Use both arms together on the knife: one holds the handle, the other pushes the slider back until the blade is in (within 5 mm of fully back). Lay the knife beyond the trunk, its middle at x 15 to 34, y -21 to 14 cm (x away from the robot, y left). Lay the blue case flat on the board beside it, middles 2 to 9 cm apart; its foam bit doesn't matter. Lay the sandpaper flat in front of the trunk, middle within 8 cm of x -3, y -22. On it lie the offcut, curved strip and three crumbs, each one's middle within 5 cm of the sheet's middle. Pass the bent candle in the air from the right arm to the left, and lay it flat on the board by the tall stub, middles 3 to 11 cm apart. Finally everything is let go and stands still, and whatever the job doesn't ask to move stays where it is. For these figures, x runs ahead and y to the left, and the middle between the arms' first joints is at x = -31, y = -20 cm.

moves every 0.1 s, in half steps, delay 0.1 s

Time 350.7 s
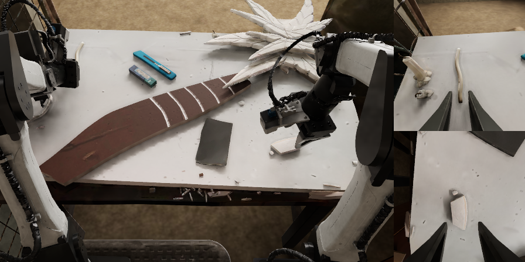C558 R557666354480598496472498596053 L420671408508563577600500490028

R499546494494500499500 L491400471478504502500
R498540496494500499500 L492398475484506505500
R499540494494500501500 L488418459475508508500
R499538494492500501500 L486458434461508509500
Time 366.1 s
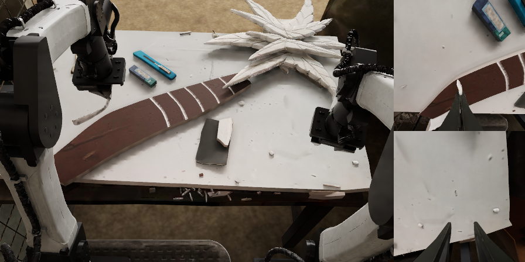C558 R575663347508599515595497469039 L453657373501600508600499503001

R546496478501494506500 L560498485502482502500
R542496484503492506500 L560498483502480502500
R543496486503492506500 L562500483502478502500
R558496483503494506500 L572498482502476502500
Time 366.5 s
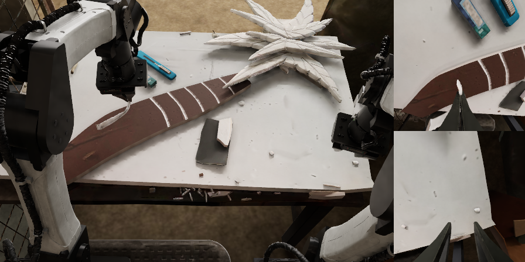C558 R586663344508599514594497467039 L465657372500600508600499509001

R543496490503494506500 L558500485502482502500
R526504500503492506500 L559498487502480502500
R513512507503490506500 L563498493502478502500
R513520507505492507500 L575498495502476504500
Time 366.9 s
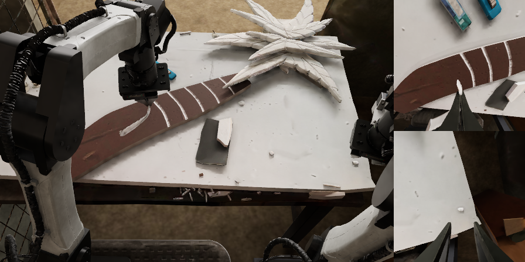C558 R593664340508599513594497466039 L477656369500600509599498516001

R513514507505496507500 L561502493500482504500
R509508513510496505500 L557516487495480506500
R505502516510496503500 L556524481491478507500
R502500518510496503500 L568522482491478509500
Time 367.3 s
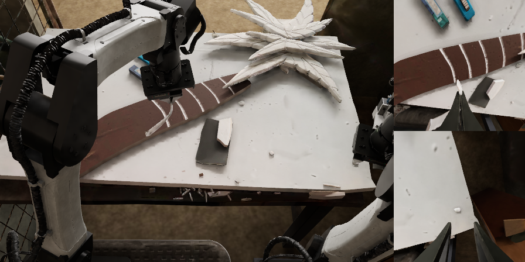C558 R595666339506599511594498467039 L489654369502599513597496522001

R503502516510496503500 L554520483491482507500
R503500516510496503500 L556522481493482507500
R503502514508496503500 L554526481491478509500
R501502510506498503500 L564528482491478509500
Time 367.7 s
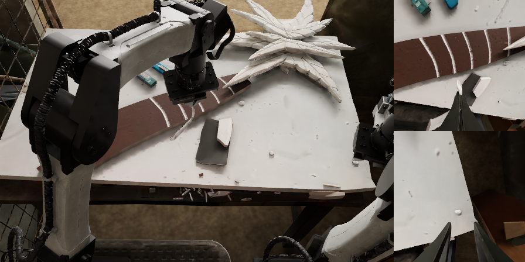C558 R595666340506599513595499468039 L501654367502599512596495529001

R499502506 L548528482493482509500
L524544480491486511500
L501556486493488511500
L497566494493490511500
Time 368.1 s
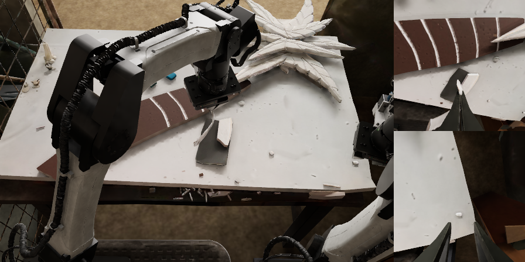C558 R595666341505599516595501469039 L511656365501599511594495534001

L494562495495492512500
L490562495495494510500
L490558495495496510500
L492552495495498510500
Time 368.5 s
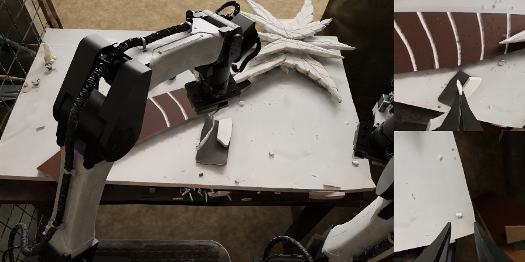C558 R595666341505599516595501469039 L511660365500599510593496537001

L492550497495498510500
L490552495495498510500
L491550493495498510500
L489550491495498510500
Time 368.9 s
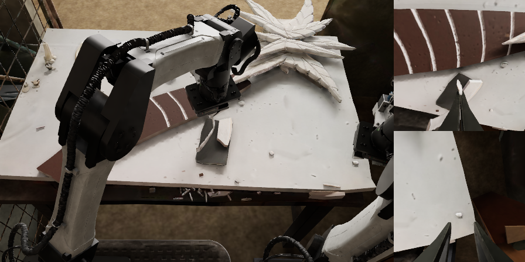C558 R595666341505599516595501469039 L511662366500599511593496537001

L489550493495498510500
L489550493495498510500
L491548493495500510500
L489546493495500510500
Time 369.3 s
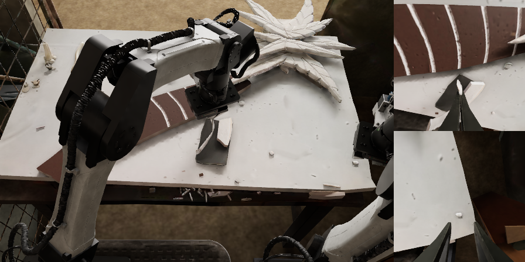C558 R595666341505599516595501469039 L511664365500599510593496538001

L489544493495500510500
L489542491495498510500
L489540491495498510500
L487540491495500510500
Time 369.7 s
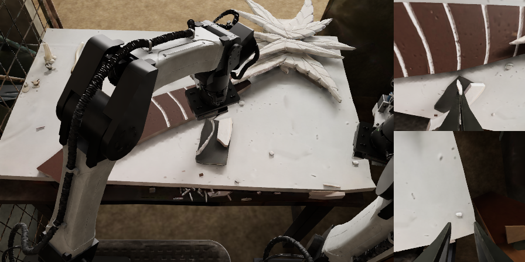C558 R595666341504599515595501468039 L511665365500599511593496538001

L487538491495500510500
L491532493495500510500
L494518495497500506500
L498504498
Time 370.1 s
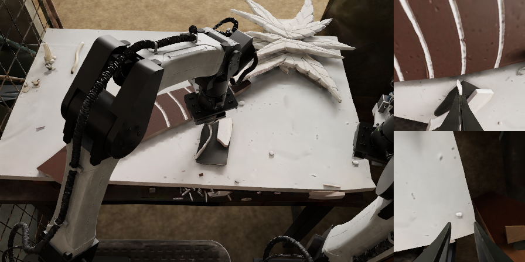C558 R595666341504599515595501468039 L510670365497600509593500538001

hold
L500496498
L500496498
L500496500
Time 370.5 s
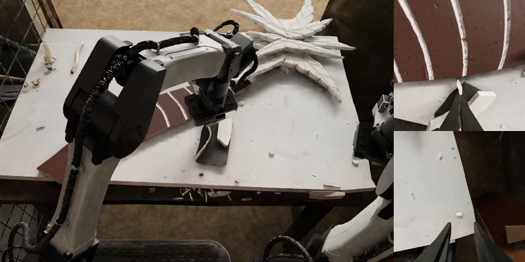C558 R595666341504599515595501468039 L510671365496600509593501538001

L502494500
L502494500
L502494500
L502494502
L502494502
L504492500
L506490499
L506492499
L508494499
L506494499
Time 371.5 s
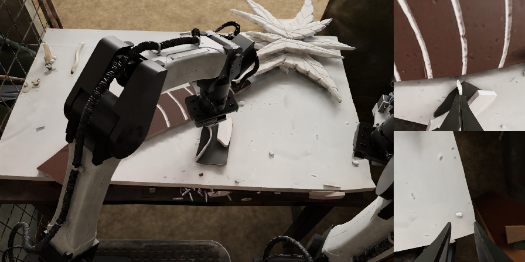C558 R595666341504599515595501468039 L510671364496600508593501538001

L504494500
L502494502
L502494502
L502494502
L502494502
L502494502
L502494502
L502494502
L502494502
L502496502
L502494502
L502496502
hold
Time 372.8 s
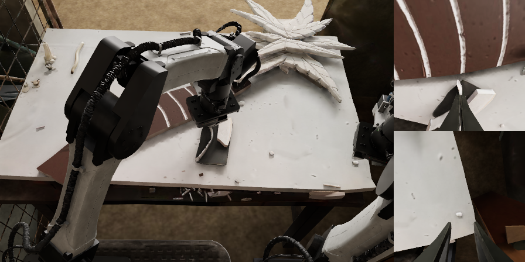C558 R595666341504599515595501468039 L511671364496600509593500538001

hold
hold
hold
R495506508500506500486 L498500498498500502514
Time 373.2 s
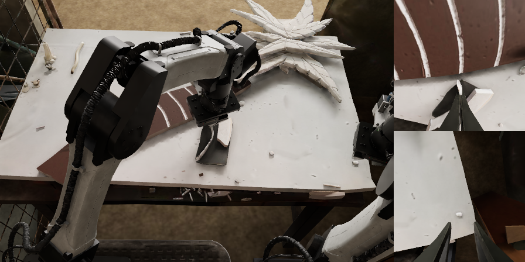C558 R595666341504599515595501468039 L511670364496600509593500538001

R491512515500512500486 L498500498498500500509
R491522515500510500493 L498500498498500500505
R493530513500506500500 L498504498
R499532510 L496478498
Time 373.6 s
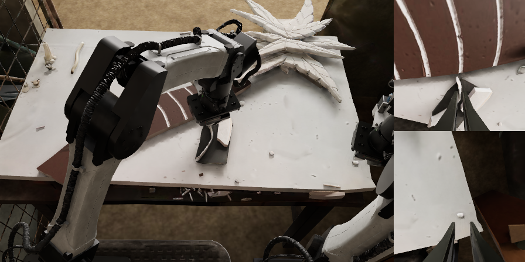C558 R594668341504599515594502465026 L511670364496600509593500538009

R503526510 L496452498
R505518514505502494500 L480430498502502500500
R507514517505502494500 L464418499506506503500
R507512517 L450416494506508503500
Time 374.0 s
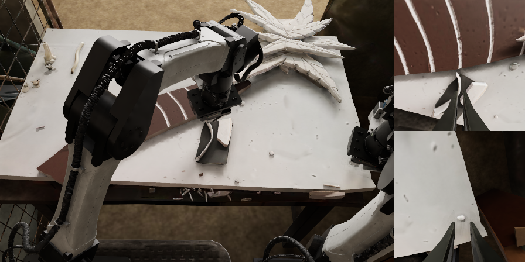C558 R593671340503599514593502464026 L511664364496600509593500538009

R507510515 L432426498510512505500
R505510512 L413442502511514507500
R503510512 L402456499511516509500
R503510512 L428478500507514511500
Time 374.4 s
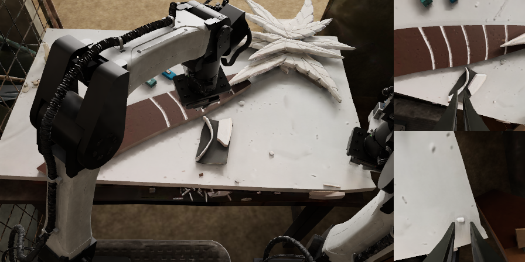C558 R593672341504599514593502464026 L502652364497599515594498535009

R503510512 L432480502507516509500
R503510512 L429480504509520509500
R503510512 L412474500511520507500
R503510512 L433474508514516505500
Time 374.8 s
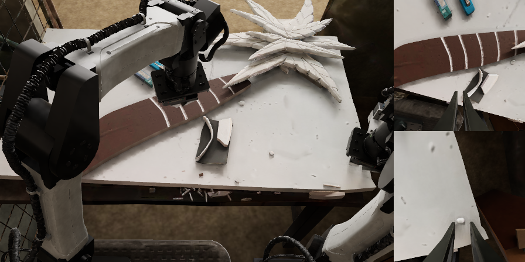C558 R594672341504599515593502463026 L491648363495598517596500529009

R501508510 L439470513516518503500
R501506508 L437474512516520505500
R499506506 L423474509516522505500
R500504504 L438478515516516503500
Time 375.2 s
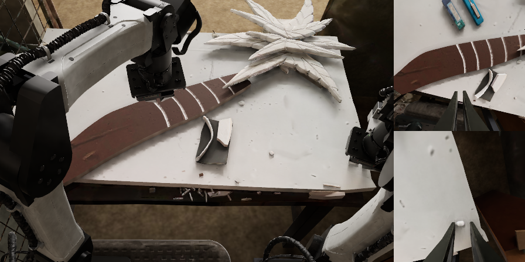C558 R594673341506599515593500463026 L480643362494598521597501524009

R500506502 L440474517518518504500
R500506502 L440474517518520504500
R500504502 L427472514518522504500
R498504502 L444476515516518501500
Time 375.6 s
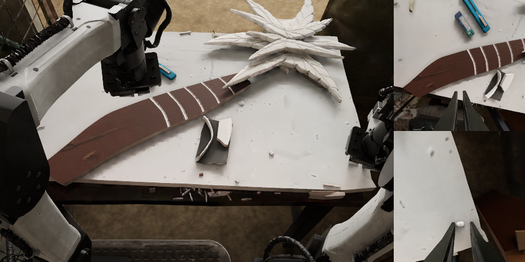C558 R594673342506599515593500463026 L469638362494596527598501519009

R498506502 L448474516518520500500
R498504502 L448476516516522499500
R498504500 L434472514518524500500
R498504500 L452478516516520497500
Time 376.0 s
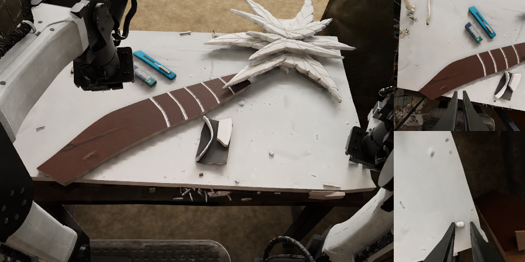C558 R594673342506599515593500463026 L458633362493594532599502515009

R498504500 L460478517516522497500
R498504500 L466480517516524497500
R498504500 L464480517516524495500
R498504500 L464480517516520497500
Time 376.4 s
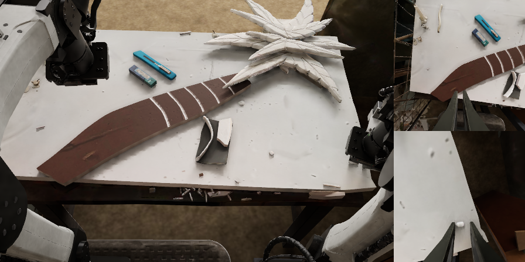C558 R594673342506599515593500463026 L448629362494593536599502510009

R498504500 L478482518516520497500
R498506500 L486486521514518497500
R498504500 L488486521514516495500
R498504500 L488484521516514495500
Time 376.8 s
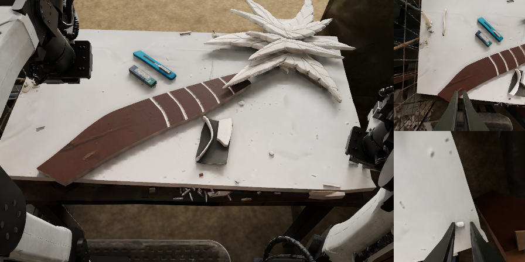C558 R594673342506599515593500463026 L443628362496592538600503505009

R498504500 L490482523516512495500
R498504500 L492480523516512495500
R498506500 L492480523518512496500
R498504500 L492478523518512498500
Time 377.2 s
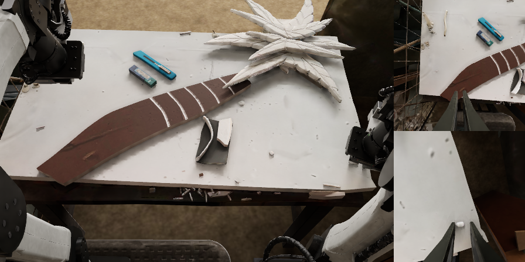C558 R594673342506599515593500463026 L440627361497592539600502503009

R498504500 L496478524518510498500
R498504500 L500480526516510497500
R498504500 L504482526516508497500
R498504500 L504482526516508497500
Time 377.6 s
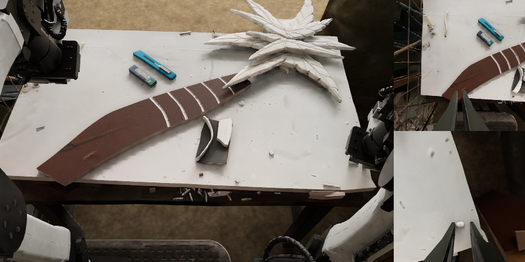C558 R594673342506599515593500463026 L439627361498592539600502502009

R498504500 L502482526516506497500
R498504500 L502482526516506497500
R498504500 L502484524514506497500
R498504500 L502488518512504497500
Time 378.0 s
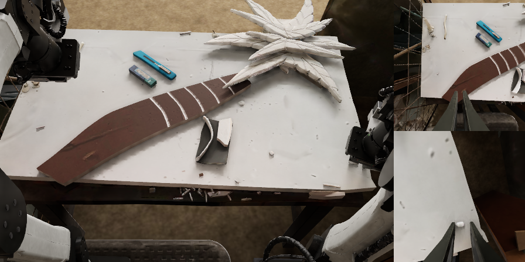C558 R594673342506599515593500463026 L439626363499591542600501500009

R498506500 L501492512508502499500
R498504500 L501496506
R498504500
R498504500 L500504498
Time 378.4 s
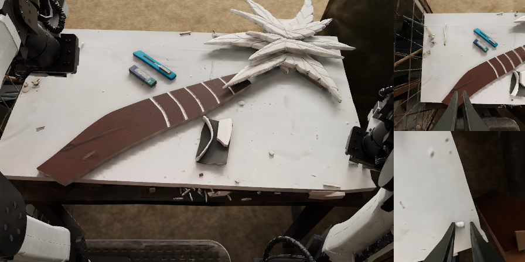C558 R594673342506599515593500463026 L439624365500588547600500499009

R498506500 L500506496
R498504500 L500506496
R498504500 L500506496
R498504500 L500506496
R498506500 L500506496
R498504500 L500506496
R498504500 L500504496
R498504500 L500502498
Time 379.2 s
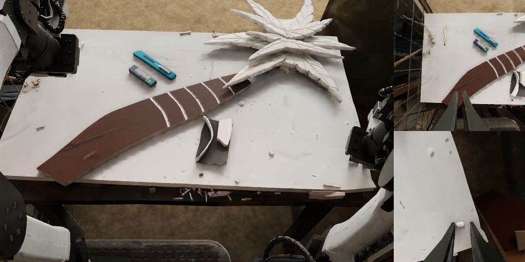C558 R594673342506599515593500463026 L439624365501588547600500499009

R498504500
R498504500
R498504500500498502495
R498504500500498502495
R498504500500498502492
R496504498498498502492
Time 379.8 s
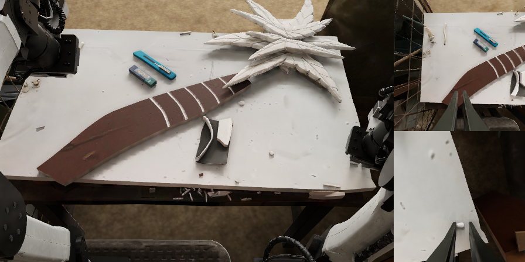C558 R594673342506599516593500463021 L439624365501589546600500499009

R496504496498500502492
R497506494498500504493
R495506493496500504494
R495504493496500504495
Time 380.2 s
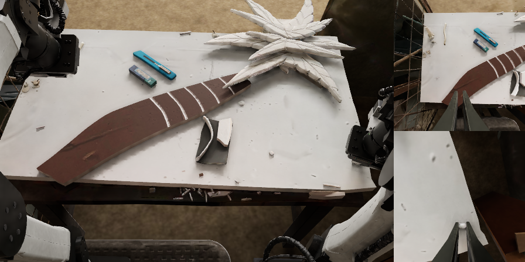C558 R595673343507598517593500463013 L439624365501589546600500499009

R495504492496500504495
R495480492496500504506
R495456493
R468442493
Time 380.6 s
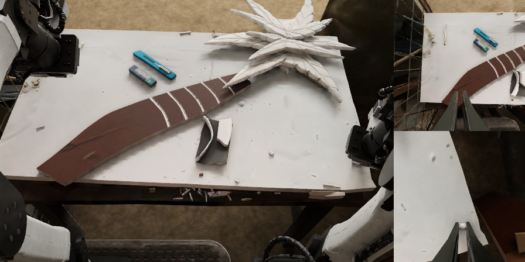C558 R594672343506598516593500463013 L439624365501589546600500499009

R444428499
R440428499
R434436498
R430452494502506498500
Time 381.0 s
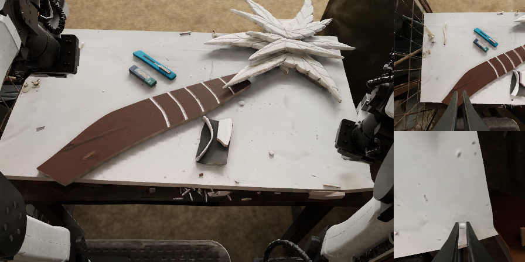C558 R586668344504599515594501466013 L439624365501589546600500499009

R422462493500506498500
R417470489498508498500
R419476481496510498500
R424478479496512498500
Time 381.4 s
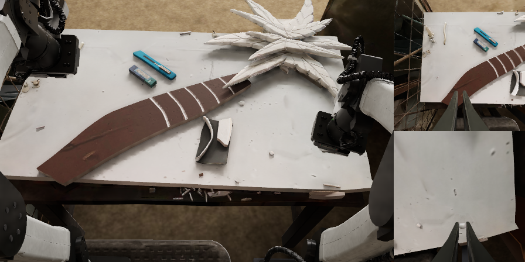C558 R572665347504599517595502469013 L439625365501589546600500499009

R426476479498512498500
R425476483498514498500
R427476484498514498500
R427476484498514498500
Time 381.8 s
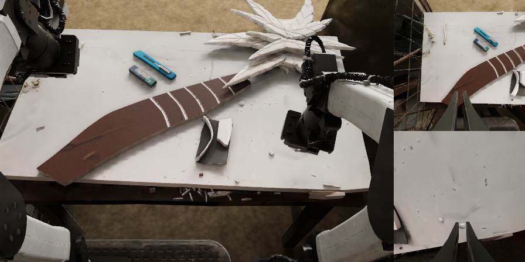C558 R557665347504599516595502469013 L439625365501589546600500499009

R429476488498514496500
R430476492498512496500
R432476498498512496500
R431474504500512496500
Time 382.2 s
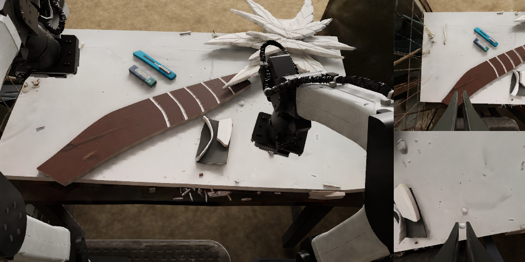C558 R542666345503599515595502469013 L439625365501589546600500499009

R431474504500512496500
R429474504500512496500
R432474502501512494500
R440474501499512494500
